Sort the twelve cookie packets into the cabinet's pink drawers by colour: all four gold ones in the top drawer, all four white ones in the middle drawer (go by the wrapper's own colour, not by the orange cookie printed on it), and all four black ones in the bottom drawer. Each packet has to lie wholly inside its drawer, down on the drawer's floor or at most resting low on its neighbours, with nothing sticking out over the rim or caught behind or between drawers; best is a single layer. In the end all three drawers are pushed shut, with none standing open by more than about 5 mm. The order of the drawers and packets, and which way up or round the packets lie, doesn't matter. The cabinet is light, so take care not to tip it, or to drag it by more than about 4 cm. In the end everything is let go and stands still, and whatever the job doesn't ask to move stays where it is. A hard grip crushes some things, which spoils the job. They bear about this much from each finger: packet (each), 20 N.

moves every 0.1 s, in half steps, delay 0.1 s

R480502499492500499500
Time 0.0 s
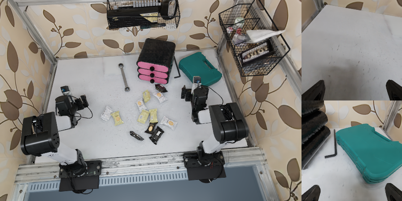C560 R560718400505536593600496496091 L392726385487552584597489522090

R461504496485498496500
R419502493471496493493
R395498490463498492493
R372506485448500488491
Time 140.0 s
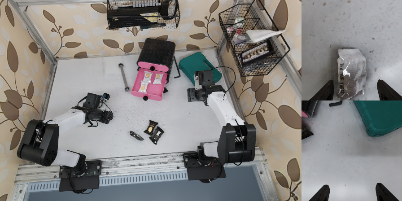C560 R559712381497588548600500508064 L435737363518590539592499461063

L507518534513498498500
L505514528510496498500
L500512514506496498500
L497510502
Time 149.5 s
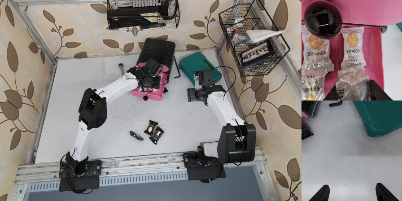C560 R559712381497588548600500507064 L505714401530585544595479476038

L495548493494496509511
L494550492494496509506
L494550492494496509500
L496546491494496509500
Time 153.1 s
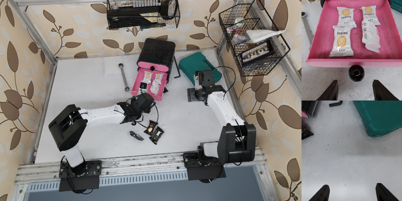C560 R559712381497588548600500507064 L490716376516566574598501478050

L501488502506502498500
L500490500
L500492500
L501492502
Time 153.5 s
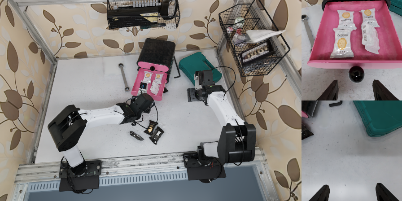C560 R559712381497588548600500507064 L490715376516564575597502477050

hold
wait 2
L505512514
L509526530
L512536545
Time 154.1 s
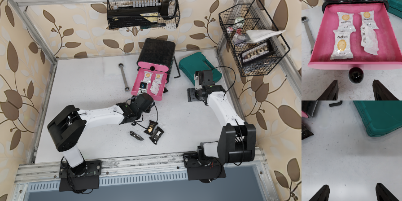C560 R559712381497588548600500507064 L490714377517563576597501477050

L515546556
L516536562500500500500
L522518563503502498500
L528504575511502495500
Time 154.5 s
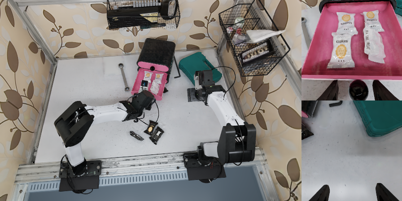C560 R559712381497588548600500507064 L491718383516562577597503478050

L529502590517502493500
L530502599521502492500
L530502601526502492500
L529502594523504491500
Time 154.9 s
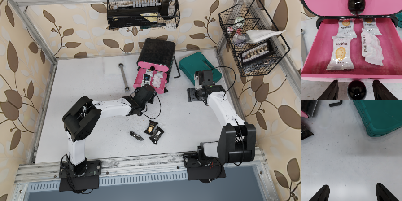C560 R559712381497588548600500507064 L494717395517555582598502478050

L527500586519504492500
L526504582513504494500
L526506582507504495500
L524514579
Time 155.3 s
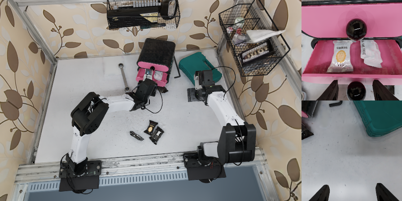C560 R559712381497588548600500507064 L497717406518547586598502478050

L519524569
L513534557
L511542546492504503500
L509544540492504503500
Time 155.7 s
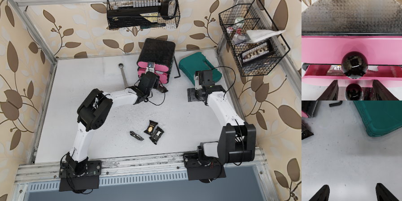C560 R559712381497588548600500507064 L501714418520543588598500478050

L508546539492504503500
L504546527492504506500
L500546517492502506500
L498544511491502504500
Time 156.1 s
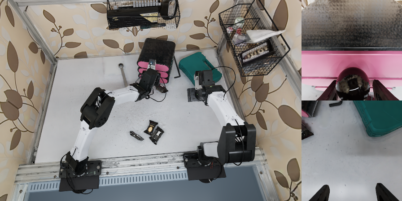C560 R559712381497588548600500507064 L502714422520543588598500478050

L498540511492502503500
L498540511492502503500
L498540511494502502500
L495536511494500502500
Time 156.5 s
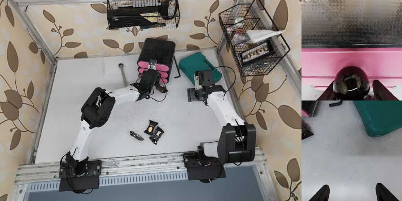C560 R559712381497588548600500507064 L503716422520544587597501477050

L493522507
L496504505
L501492502
L504490502
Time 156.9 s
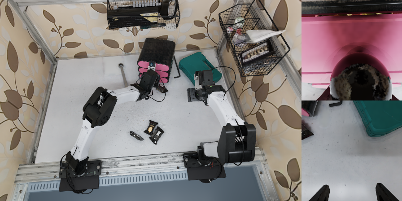C560 R559712381497588548600500507064 L502721423520547586597502477050

L504490502
L504490502
L501490502
L501492502
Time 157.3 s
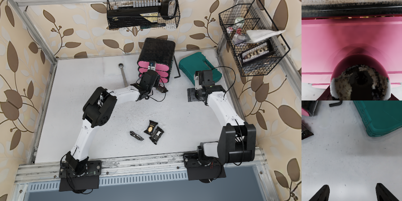C560 R559712381497588548600500507064 L502721423520547586597502477050

L501494502
L501492502
L501492502
L495490479
L492486457
L485484423500510503500
L483474399497520510500
L497464392496540515500
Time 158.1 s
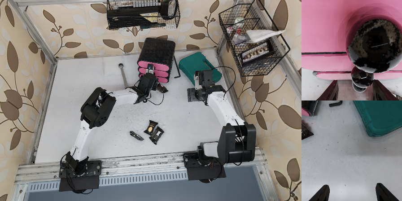C560 R559712381497588548600500507064 L498724418519549585597503477050

L510468395494558519500
L514486398490570527508
L513506393484576533508
L509518388482578537508
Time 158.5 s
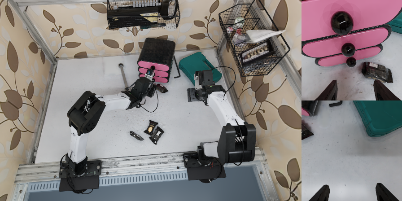C560 R559712381497588548600500507064 L498718404535553578589508455055

L502524384480580541500
L494528380480580541506
L491530376478580542505
L488534372478580542507
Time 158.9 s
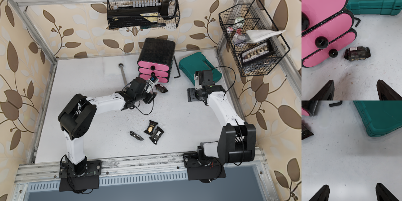C560 R559712381497588548600500507064 L500718392550563560566517427063

L487536370477582543500
L486532368475582542506
L486524368477582541500
L487514367478582538506
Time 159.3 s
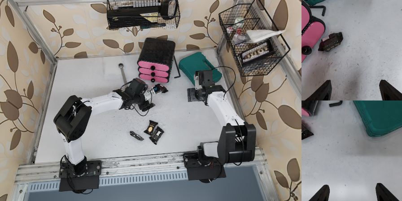C560 R559712381497588548600500507064 L499722379553577535533520408071

L483512365478582538500
L484510359475582537506
L480516357473582538500
L475524366473574538505
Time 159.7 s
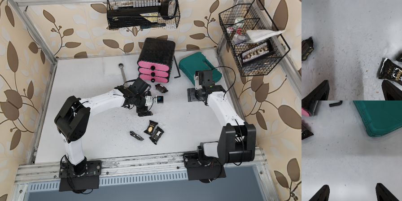C560 R559712381497588548600500507064 L499721366549586514496518402078

L470534374470568538500
L466538392473552534500
L466530409474540528500
L469522424476530522500
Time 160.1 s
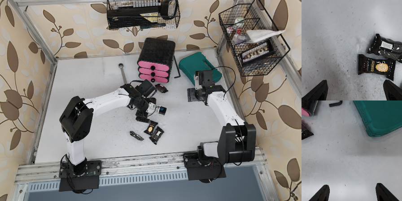C560 R559712381497588548600500507064 L500722356539592498468512406081

L474516435478524518500
L478516444480518514500
L480516448482514513500
L481514452482510510500
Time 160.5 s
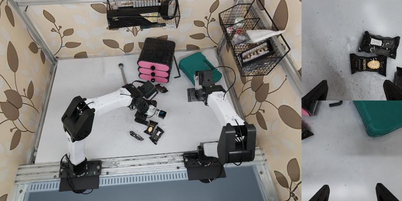C560 R559712381497588548600500507064 L498723352534594492459507409081

L482512454482508510500
L483514455482508510500
L483512455482508510500
L485512462484506509500
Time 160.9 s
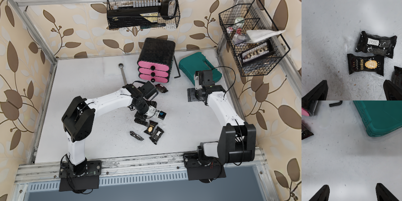C560 R559712381497588548600500507064 L498723351533594491458506410081

L486508473487504506500
L489506484492502503500
L493504490
L495504496
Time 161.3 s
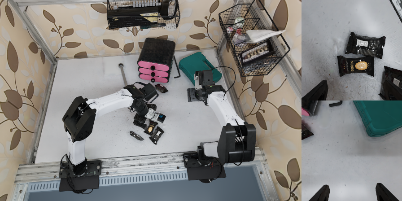C560 R559712381497588548600500507064 L497724347530594484455499411081

L496504498
L496504501
L497502500
hold
